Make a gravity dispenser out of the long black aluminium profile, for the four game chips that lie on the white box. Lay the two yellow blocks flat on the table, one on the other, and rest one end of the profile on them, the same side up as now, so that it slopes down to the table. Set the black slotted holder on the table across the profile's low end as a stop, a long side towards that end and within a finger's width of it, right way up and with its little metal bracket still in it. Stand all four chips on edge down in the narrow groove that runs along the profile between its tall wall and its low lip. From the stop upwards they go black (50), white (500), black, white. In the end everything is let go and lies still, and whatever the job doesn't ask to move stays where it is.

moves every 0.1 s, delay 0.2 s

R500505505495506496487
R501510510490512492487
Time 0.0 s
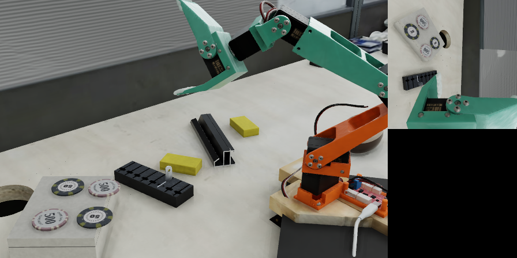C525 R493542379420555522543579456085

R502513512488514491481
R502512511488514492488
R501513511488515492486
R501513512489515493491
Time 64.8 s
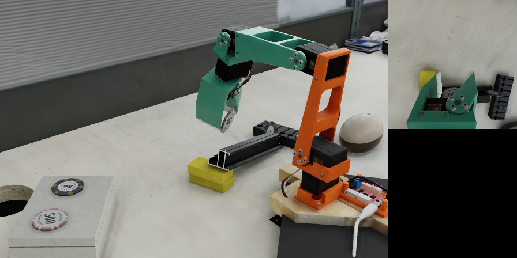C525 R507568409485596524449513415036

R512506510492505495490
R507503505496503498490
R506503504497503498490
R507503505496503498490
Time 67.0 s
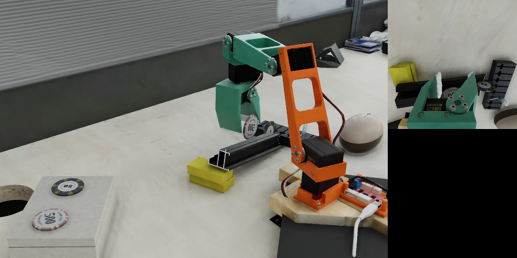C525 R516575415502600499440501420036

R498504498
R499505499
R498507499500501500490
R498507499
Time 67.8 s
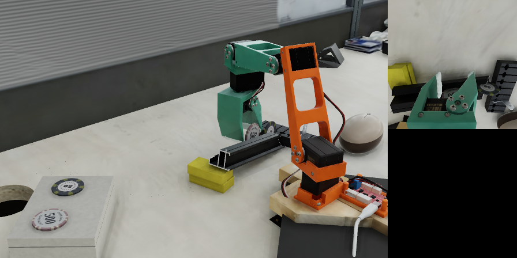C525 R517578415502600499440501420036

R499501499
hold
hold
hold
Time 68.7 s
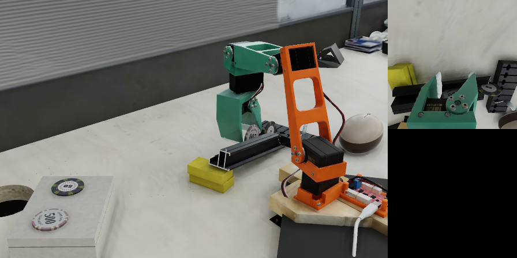C525 R517579415502600499439501421041

hold
hold
R499491501502500501500
R499483502505500502500
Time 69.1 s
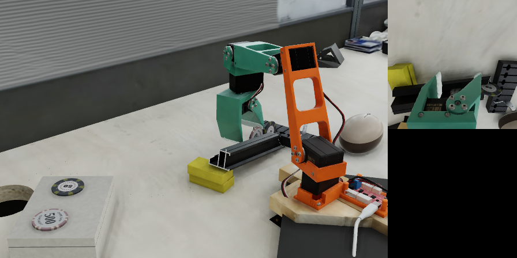C525 R517579415502600499439501421045

R496478505511499505500
R494477507516498507500
R488481498516495507500
R482486488513492508500
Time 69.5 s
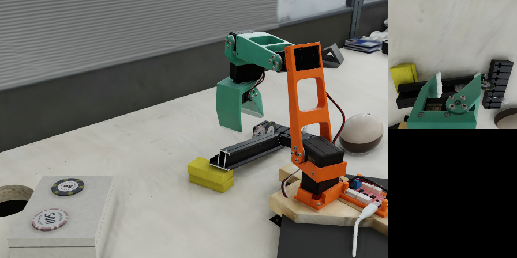C525 R516573416498599510440507421045

R481489485512491508500
R481489485511491509500
R480491485510491510500
R480492485510491511500
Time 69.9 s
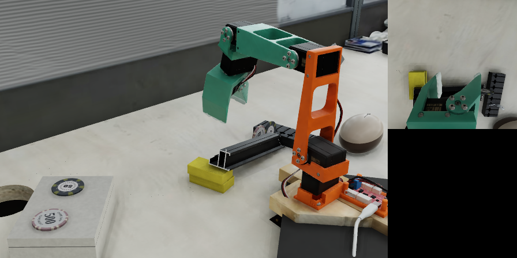C525 R508567412484594528448516416045

R480493484508490511500
R479494484508490511500
R480495484507490512500
R480496484506490512500
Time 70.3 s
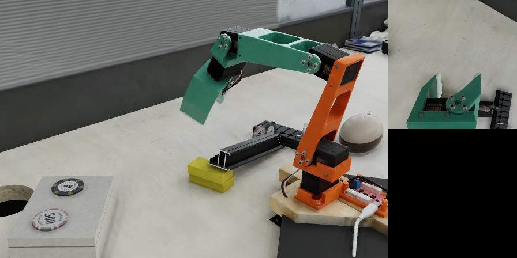C525 R500564406467587537456520413045

R479497484505490513500
R479497483504490513500
R479499483503490513500
R479502483502491513500
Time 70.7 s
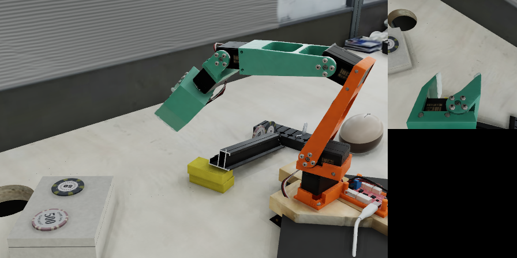C525 R489562398443573537467521408045

R479504483500491512500
R479504482500491512500
R479504482499492513500
R479505483499492514500
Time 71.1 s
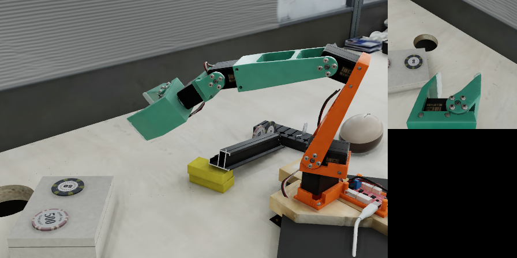C525 R480561391423557530476517405045

R479506483498493514500
R479505483497493514500
R488503491499496508500
R489503493499497508500
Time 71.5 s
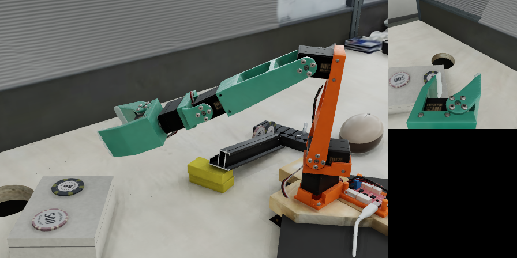C525 R471563384411540520483511402045

R486503490498496511500
R487505490498496509500
R492501495499498505500
R493501496499498504500
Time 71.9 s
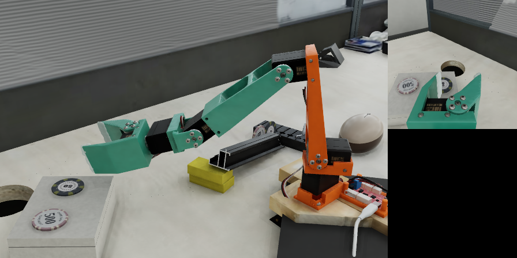C525 R466566379405528513489506401045

R492501495498498506500
R493502495498498505500
R494501496499498505500
R494502496499498505500
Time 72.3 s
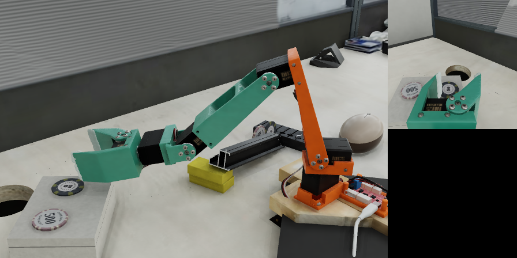C525 R463567377403522510491503400045

R494502496498499505500
R494501496499499504500
R496499498
R498498500
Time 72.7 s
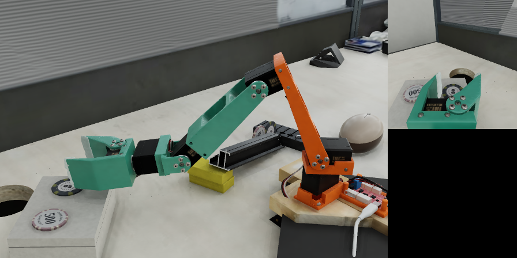C525 R461568375401516507493500400045

R498498500
R498498500
hold
hold
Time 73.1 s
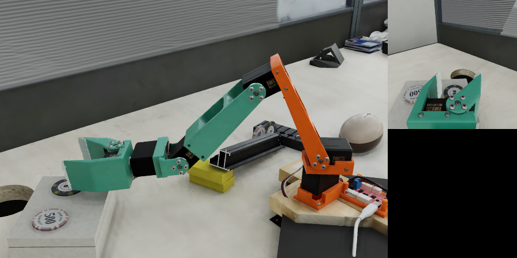C525 R460568375401515506494500400045

hold
hold
hold
hold
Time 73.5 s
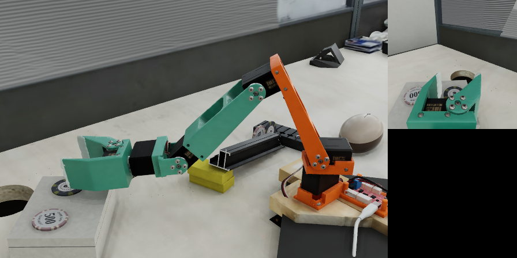C525 R460568375401514506494500400045

R495506500500500508500
R489512501501500516500
R494512501501500508500
R499505500
R500503500
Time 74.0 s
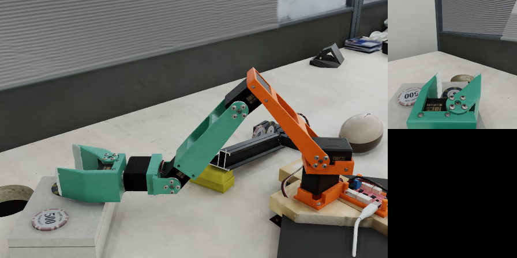C525 R458571375400502506494500400045

hold
R501502500500500500460
R501502500500500500460
R500503500500500499464
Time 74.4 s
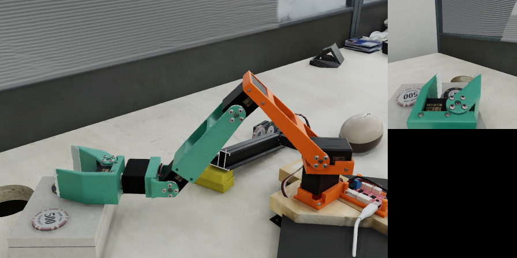C525 R457571375400500506494500400045

R500503500500500499464
R501502500500500499464
R501495500500500494490
R501488500499500489490
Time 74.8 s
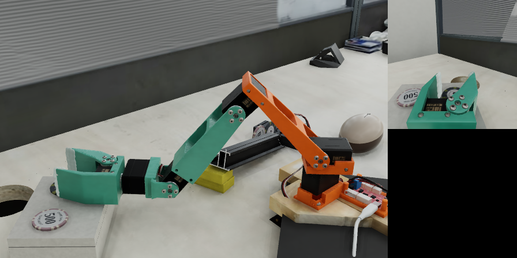C525 R457571375400499506494500400037

R509486507501503487490
R516486514504505486490
R518490516504506485490
R519490516503506486490
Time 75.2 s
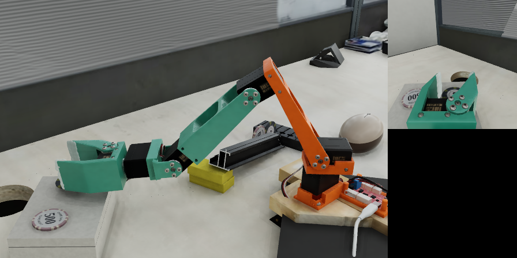C525 R459568375402516507493501400037

R520491515503506485490
R520491516503506485490
R520492516502506485490
R520491516501507486490
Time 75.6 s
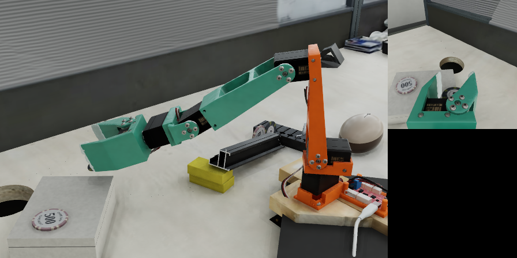C525 R466566380408536514487506401037

R520493516501507487490
R520493515501507487490
R521494515499507486490
R520493516499508487490
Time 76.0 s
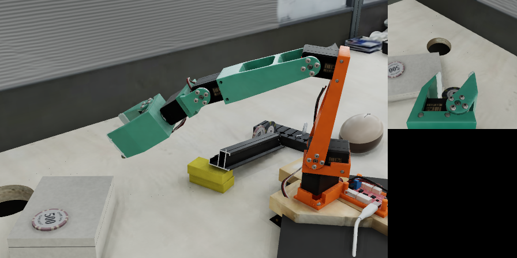C525 R476565387424561522479510403037

R520494516499508488490
R521495516499508488490
R521497515497509488490
R520499514496509488490
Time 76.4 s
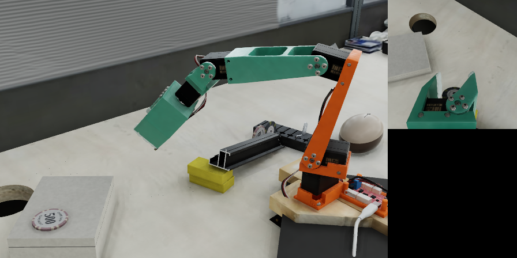C525 R485565392443578527471512405037

R519500514496508488490
R520500514495509488490
R520503514494509488490
R519503513493509489490
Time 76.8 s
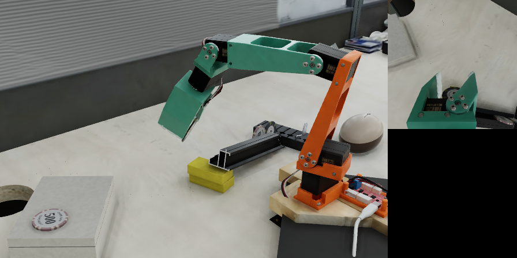C525 R494566398463589527461511408037

R518504513492509489490
R518505512492509490490
R517506511492508491490
R514505509493506493490
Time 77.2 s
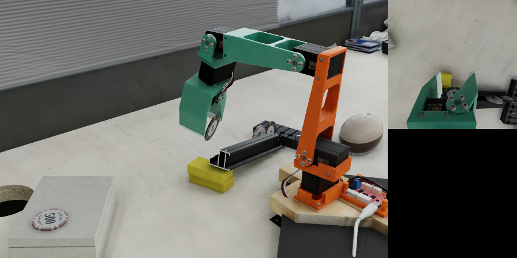C525 R501568403483597519451508413037

R511503508495505495490
R506500505498503498490
R505500504498502498490
R507502504497503497490
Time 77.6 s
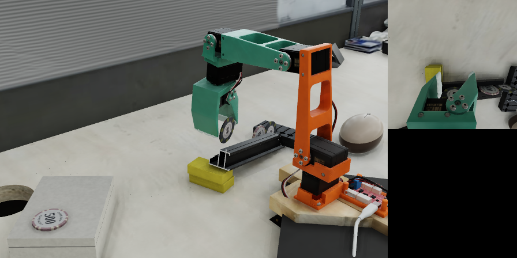C525 R506571405494599510444505417037

R507502505497503498490
R507501505497502498490
R507501505497503498490
R506502505497503498490
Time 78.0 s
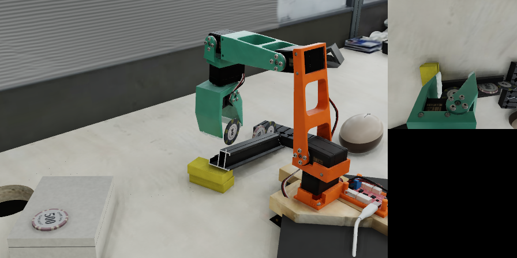C525 R508573407499600505441503419037

R504501503
R502498502
R502497502
R502498502
